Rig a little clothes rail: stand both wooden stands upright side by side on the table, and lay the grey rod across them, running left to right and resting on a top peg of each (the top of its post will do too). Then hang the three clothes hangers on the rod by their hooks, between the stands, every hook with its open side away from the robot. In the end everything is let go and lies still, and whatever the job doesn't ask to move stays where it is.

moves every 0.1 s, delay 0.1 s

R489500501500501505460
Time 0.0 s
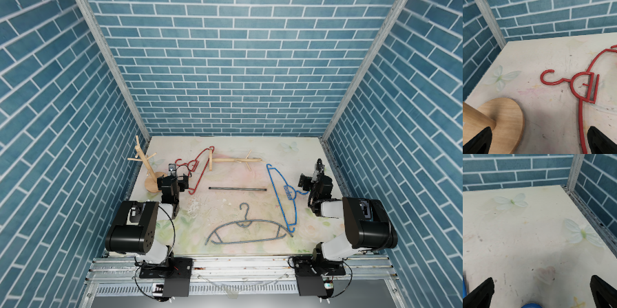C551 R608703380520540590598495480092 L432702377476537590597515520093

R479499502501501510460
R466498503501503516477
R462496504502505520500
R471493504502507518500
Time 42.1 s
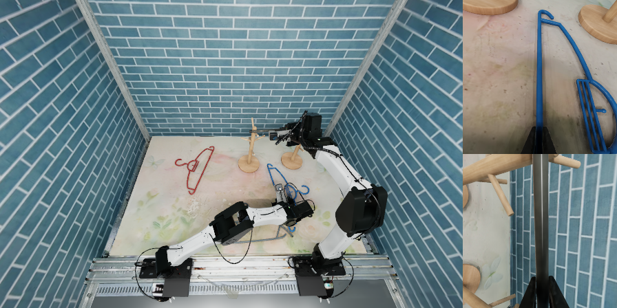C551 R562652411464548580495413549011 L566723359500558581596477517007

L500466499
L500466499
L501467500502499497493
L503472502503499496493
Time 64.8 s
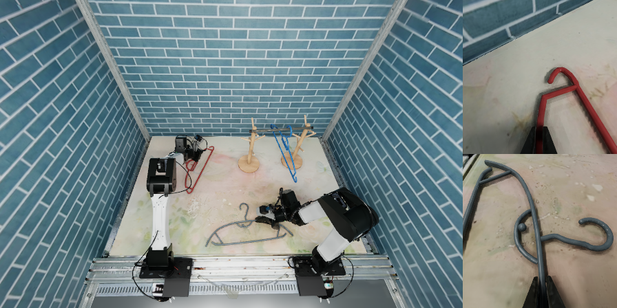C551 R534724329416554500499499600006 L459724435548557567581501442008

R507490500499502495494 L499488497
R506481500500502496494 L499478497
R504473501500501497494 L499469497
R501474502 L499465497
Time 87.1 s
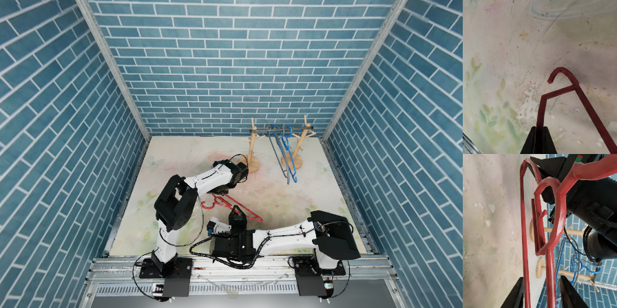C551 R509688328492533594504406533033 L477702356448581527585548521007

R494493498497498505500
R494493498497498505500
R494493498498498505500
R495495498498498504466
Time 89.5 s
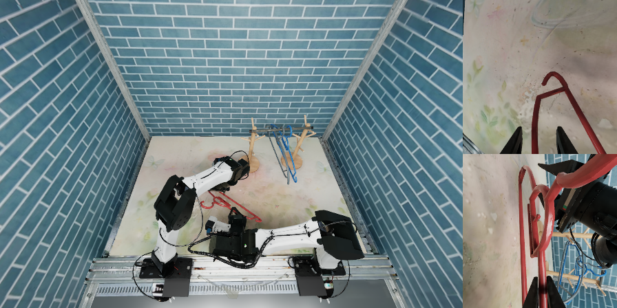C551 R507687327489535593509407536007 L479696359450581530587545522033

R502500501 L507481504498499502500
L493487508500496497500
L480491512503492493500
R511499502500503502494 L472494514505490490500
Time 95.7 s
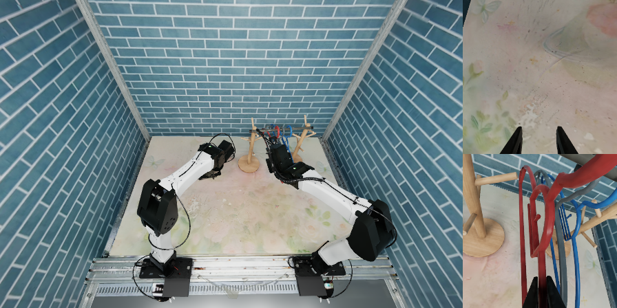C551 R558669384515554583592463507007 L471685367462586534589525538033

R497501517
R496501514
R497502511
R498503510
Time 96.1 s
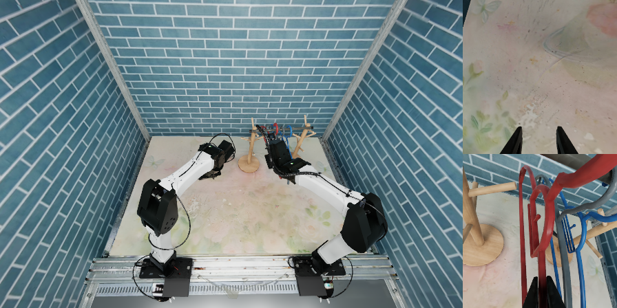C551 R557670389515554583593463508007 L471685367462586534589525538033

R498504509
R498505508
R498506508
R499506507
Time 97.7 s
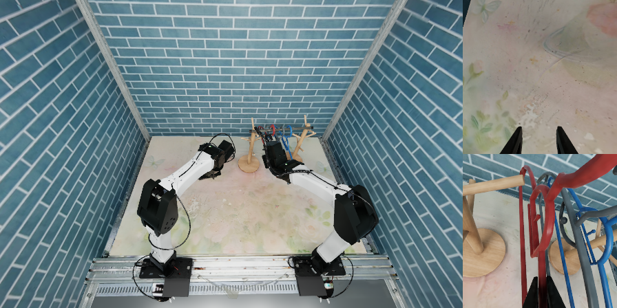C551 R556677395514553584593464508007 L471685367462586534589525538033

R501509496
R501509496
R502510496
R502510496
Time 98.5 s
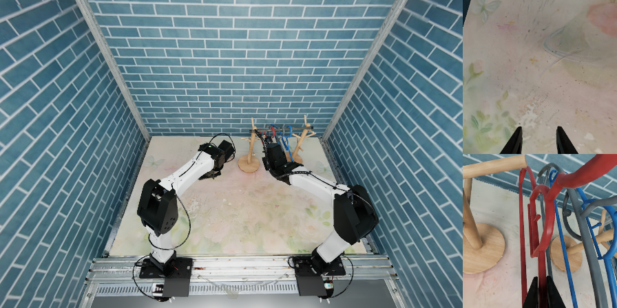C551 R556680394514554583593463508007 L471685367462586534589525538033

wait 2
R500501500500500500530
R500502500500500500530
R500502500500500500522
R501503499
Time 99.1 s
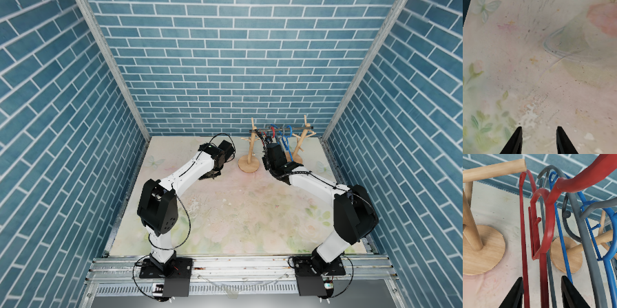C551 R556679394514553584593464508035 L471685367462586534589525538033

R498495492
R495488486
R494479480
R493468475
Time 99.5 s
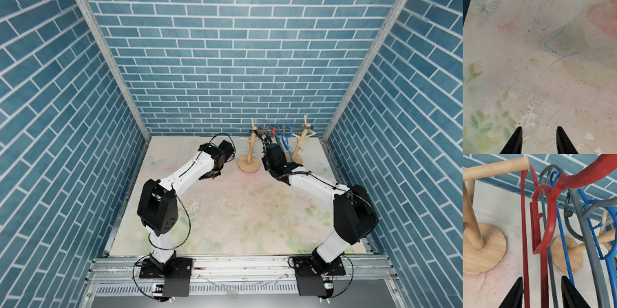C551 R555680393513554583592463509035 L471685367462586534589525538033

R496457472501499504500
R500451470501496507500
R504459471500495508500
R501468474499494509500
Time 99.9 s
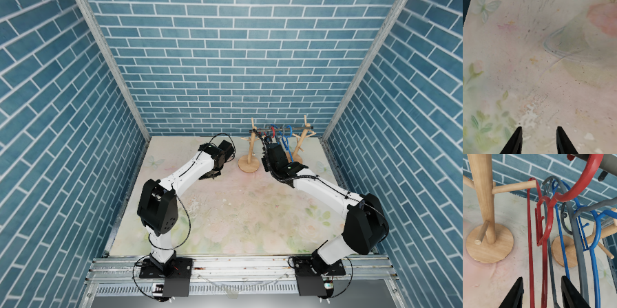C551 R553669386509553584593466512035 L471685367462586534589525538033

R499483482498495506500
R499494489497497503500
R499499493496498502500
R500499494497499501500
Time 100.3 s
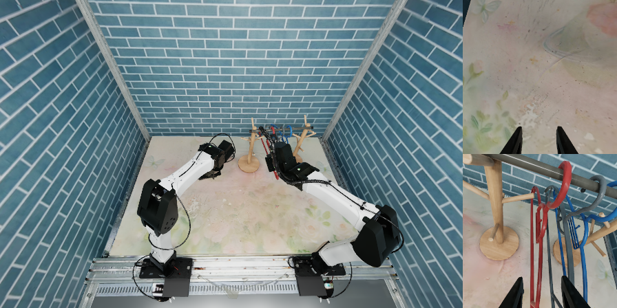C551 R553663382502553585594471516035 L471685367462586534589525538033

R500497495
R501496495
R501495496
R501493498
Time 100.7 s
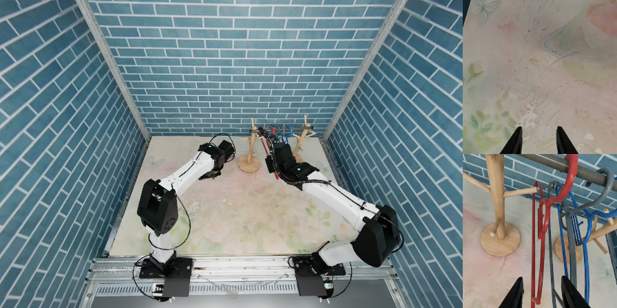C551 R553665381502555583594471517035 L471685367462586534589525538033

R500492499
R500494500
R500498500
hold
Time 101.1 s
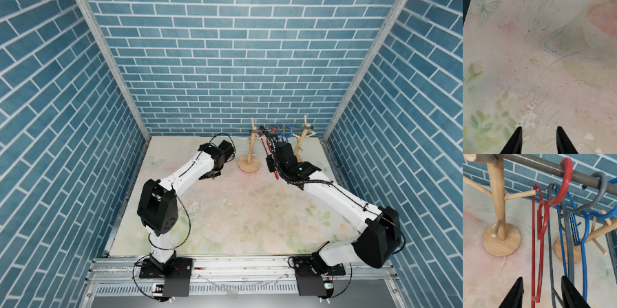C551 R553663380501555584594472517035 L471685367462586534589525538033

hold
hold
hold
hold
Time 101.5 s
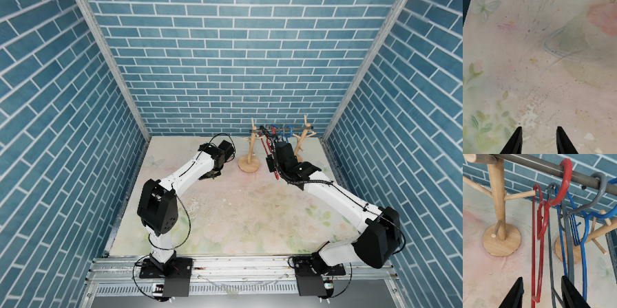C551 R553663380501555584594472517035 L471685367462586534589525538033

hold
hold
hold
hold
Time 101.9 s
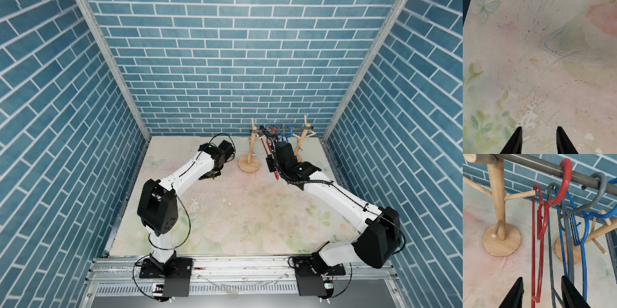C551 R553663380501555584594472517035 L471685367462586534589525538033

hold
hold
hold
hold
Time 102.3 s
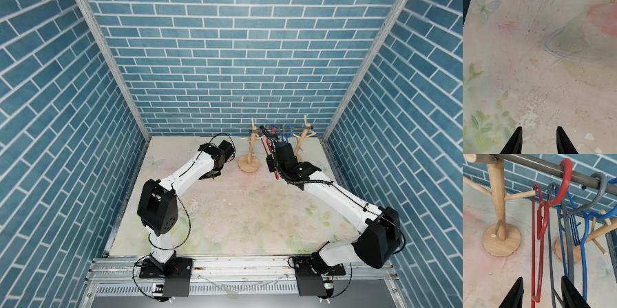C551 R553663380501555584594472517035 L471685367462586534589525538033

done
